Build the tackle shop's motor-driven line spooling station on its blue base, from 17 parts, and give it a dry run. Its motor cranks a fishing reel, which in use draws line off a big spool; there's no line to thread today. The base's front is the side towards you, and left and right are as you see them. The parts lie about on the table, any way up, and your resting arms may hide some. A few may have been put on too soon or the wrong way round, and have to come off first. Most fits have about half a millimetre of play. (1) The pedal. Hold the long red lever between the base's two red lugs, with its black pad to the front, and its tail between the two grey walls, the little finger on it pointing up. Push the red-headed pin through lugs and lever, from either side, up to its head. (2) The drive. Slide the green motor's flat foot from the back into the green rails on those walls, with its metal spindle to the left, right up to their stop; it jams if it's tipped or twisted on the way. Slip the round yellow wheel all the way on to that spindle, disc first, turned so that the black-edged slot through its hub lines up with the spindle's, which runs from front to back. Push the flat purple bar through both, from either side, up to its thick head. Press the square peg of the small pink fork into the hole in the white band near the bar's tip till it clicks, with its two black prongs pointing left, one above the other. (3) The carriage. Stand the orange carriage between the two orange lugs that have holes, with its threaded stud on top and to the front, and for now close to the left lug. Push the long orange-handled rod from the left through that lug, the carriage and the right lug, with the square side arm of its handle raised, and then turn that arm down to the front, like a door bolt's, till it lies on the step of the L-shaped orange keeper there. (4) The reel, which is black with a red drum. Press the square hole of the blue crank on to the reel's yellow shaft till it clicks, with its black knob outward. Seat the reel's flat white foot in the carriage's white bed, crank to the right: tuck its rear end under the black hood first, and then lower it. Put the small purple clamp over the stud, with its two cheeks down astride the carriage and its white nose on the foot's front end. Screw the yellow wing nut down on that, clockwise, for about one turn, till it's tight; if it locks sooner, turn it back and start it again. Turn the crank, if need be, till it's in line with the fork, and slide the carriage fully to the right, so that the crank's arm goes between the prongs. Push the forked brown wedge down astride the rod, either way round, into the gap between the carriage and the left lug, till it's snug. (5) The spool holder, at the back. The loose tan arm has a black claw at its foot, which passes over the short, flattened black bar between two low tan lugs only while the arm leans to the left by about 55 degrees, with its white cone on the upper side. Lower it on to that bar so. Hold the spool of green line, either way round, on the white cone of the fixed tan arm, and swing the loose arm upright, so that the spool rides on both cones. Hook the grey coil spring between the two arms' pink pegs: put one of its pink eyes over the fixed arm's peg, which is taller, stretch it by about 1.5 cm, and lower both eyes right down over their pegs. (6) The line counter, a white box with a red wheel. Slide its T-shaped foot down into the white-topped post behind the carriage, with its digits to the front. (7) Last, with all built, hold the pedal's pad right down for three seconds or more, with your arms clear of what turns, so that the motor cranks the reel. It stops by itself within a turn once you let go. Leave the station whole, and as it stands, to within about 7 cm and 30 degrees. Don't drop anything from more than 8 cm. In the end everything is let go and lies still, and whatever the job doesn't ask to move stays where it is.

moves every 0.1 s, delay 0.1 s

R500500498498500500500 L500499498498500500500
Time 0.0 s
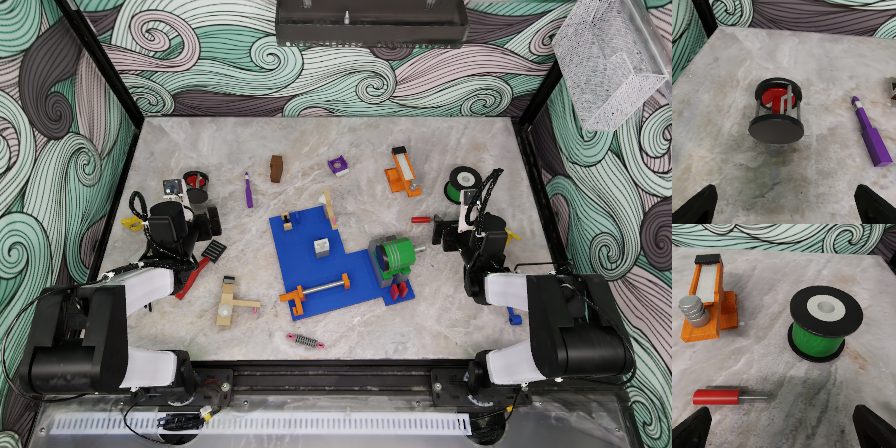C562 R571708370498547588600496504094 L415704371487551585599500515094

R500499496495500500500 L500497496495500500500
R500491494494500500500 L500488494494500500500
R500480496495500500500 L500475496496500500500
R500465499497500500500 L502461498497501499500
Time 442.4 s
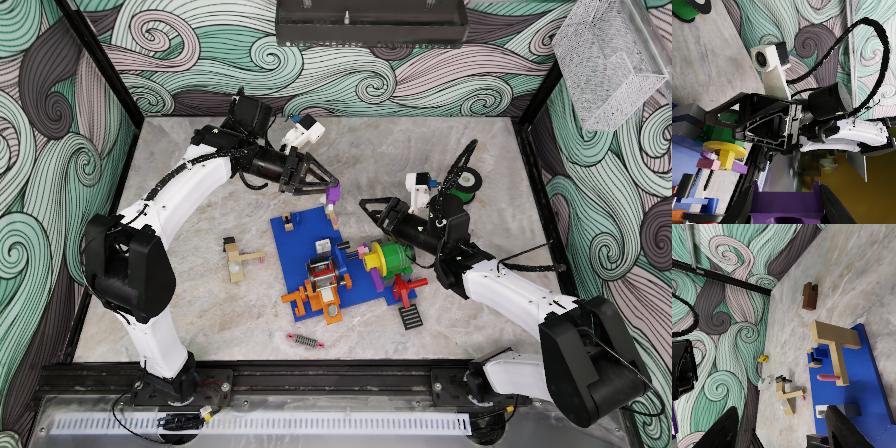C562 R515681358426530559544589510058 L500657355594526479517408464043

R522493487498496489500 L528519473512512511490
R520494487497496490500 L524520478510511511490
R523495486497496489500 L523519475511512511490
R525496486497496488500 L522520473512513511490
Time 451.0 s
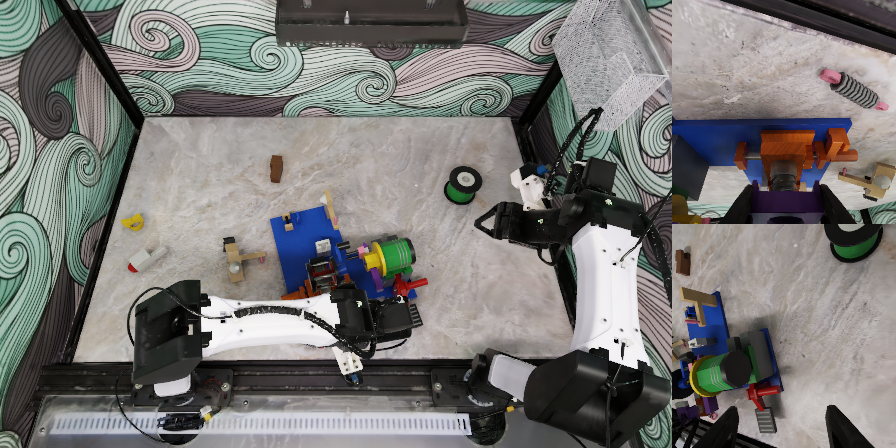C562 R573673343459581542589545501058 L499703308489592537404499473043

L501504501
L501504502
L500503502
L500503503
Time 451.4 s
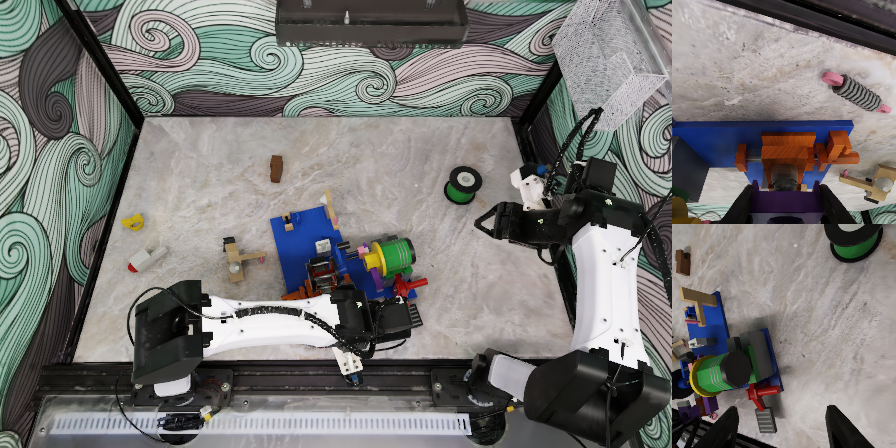C562 R573673343459581542589545501058 L499704308489592537404499473043

L501503502498500499490
L501503501497500499490
L502503500495500498490
L501503500493500498490
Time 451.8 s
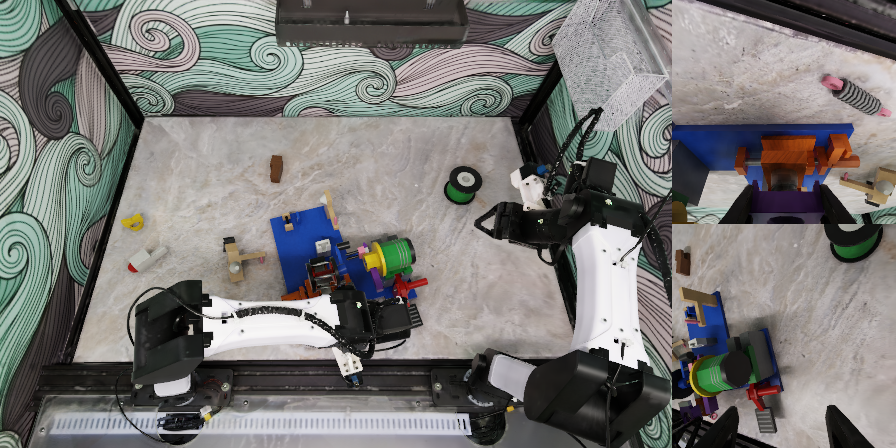C562 R573673343459581542589545501058 L499705307489593536404499473043

L501503500492500497490
L502504499491500497490
L502505500491500497490
L501506500492500497490
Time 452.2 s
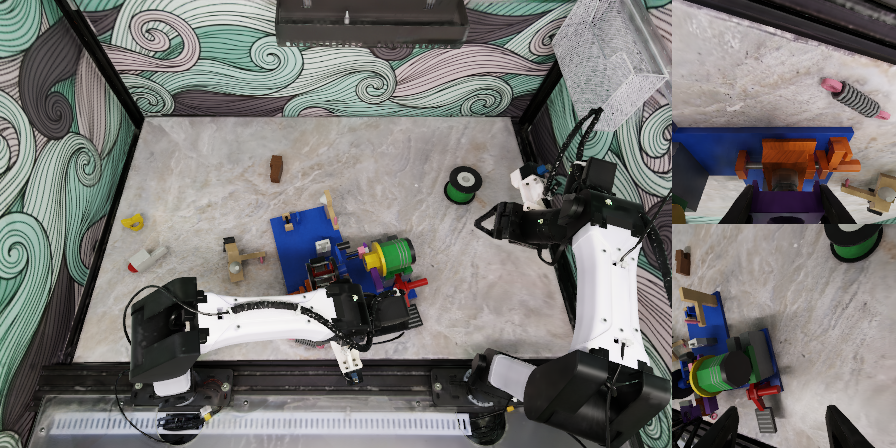C562 R573673343459581542589545501058 L499705307492595530404500473043

L501507501493500498490
L501509503494499498490
L500510503495499499490
L500511502496499500490
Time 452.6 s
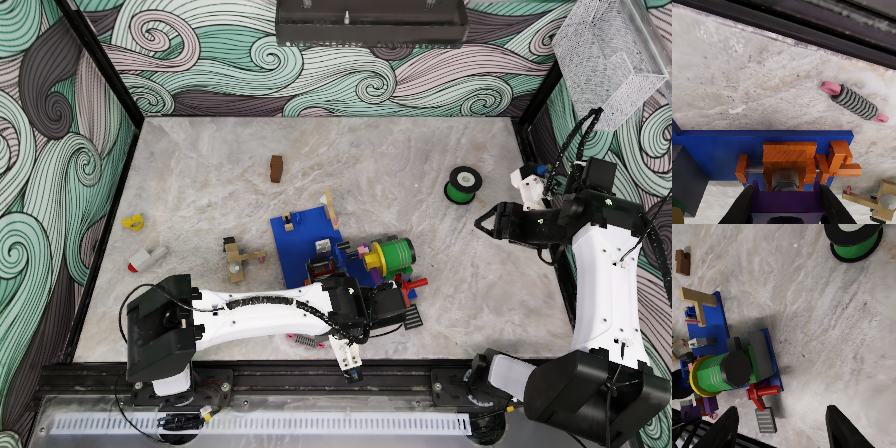C562 R573673343459581542589545501058 L499704308494596526404501473043

L500511501497500500490
L501508500
L500508500
L500507500
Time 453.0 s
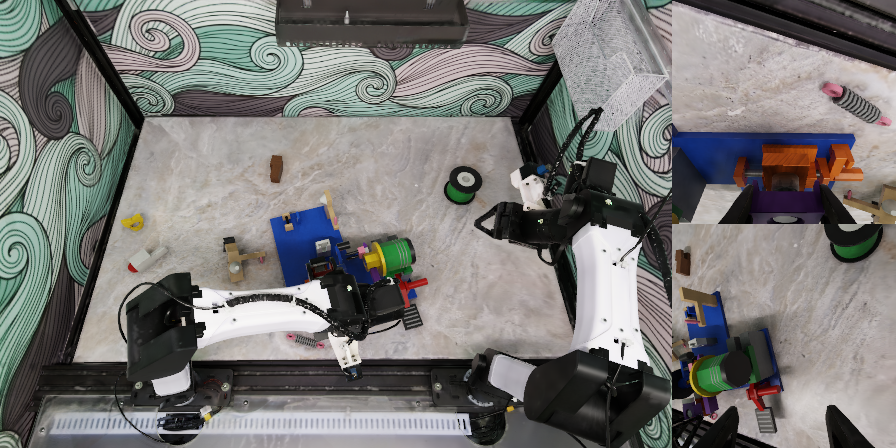C562 R573673343459581542589545501058 L499706308494597525404501472043

L500507501
L500505501
L500504500
L500504500
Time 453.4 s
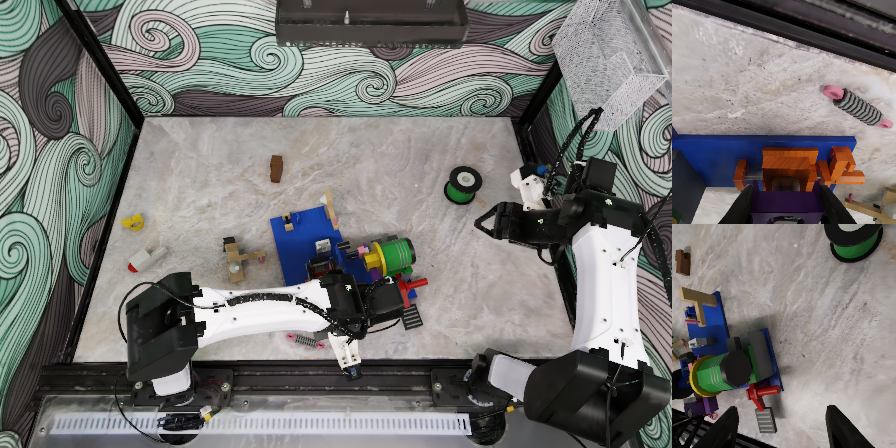C562 R573673343459581542589545501058 L499706308495597524404501473043

L500504500
L500503500
hold
hold
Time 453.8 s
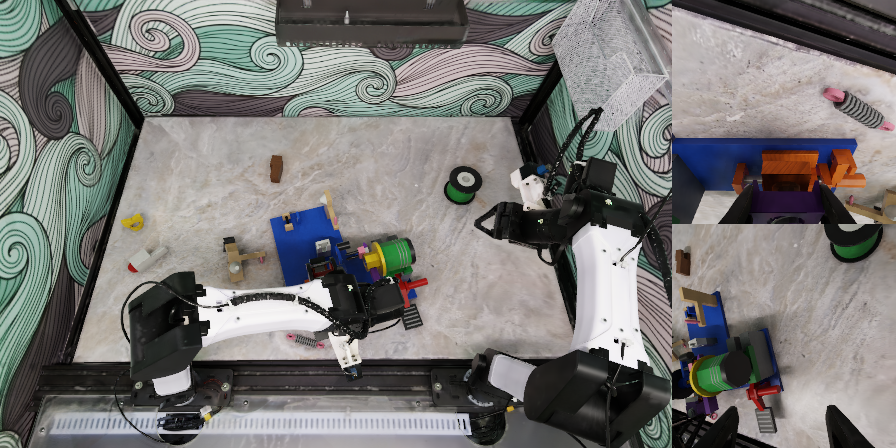C562 R573673343459581542589545501058 L499707308494597523404501473043

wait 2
L499501499499500501490
L498502498498500502490
L498502498
L498501498
L499500499
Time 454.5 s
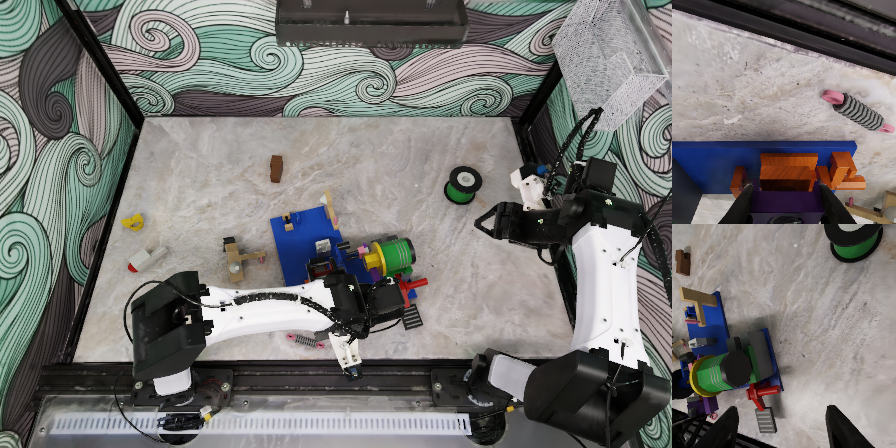C562 R573673343459581542589545501058 L499708308493597522404499472043

hold
L499500498
L499501498
L499502499
L499503499
L500505499
L500505499
L500506499
L499507499
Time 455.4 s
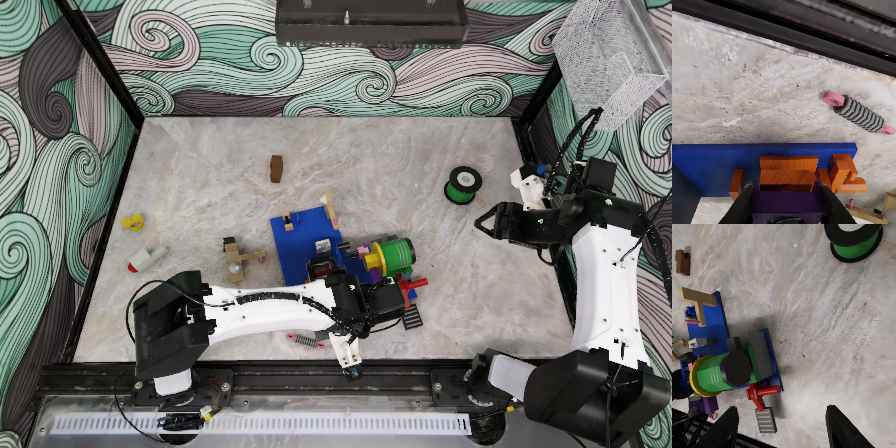C562 R573673343459581542589545501058 L499709308492597522404499472043

L499507499
L498506498499500501490
L498506498
L498506498
L498506498
L498506498
L498506498
L498506498
L498506498
L498506498
L499503499499500501516
